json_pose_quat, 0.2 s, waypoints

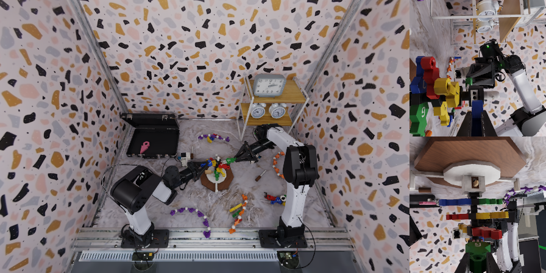R 335 -120 140, -25 82 -51, -96 -26 5, 15. L 295 38 151, 53 -85 3, -2 2 100, 11. Camera -129 62 879, 64 -2 -77, 0 -100 2
{"right": {"position": [0.335, -0.120, 0.140], "rotation": [0.280, -0.684, 0.538, 0.406], "gripper": 0.015}, "left": {"position": [0.295, 0.038, 0.151], "rotation": [0.688, 0.672, 0.187, 0.199], "gripper": 0.011}}

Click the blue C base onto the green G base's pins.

{"right": {"position": [0.337, -0.114, 0.152], "rotation": [0.299, -0.689, 0.531, 0.393], "gripper": 0.000}, "left": {"rotation": [0.686, 0.674, 0.188, 0.201], "gripper": 0.000}}
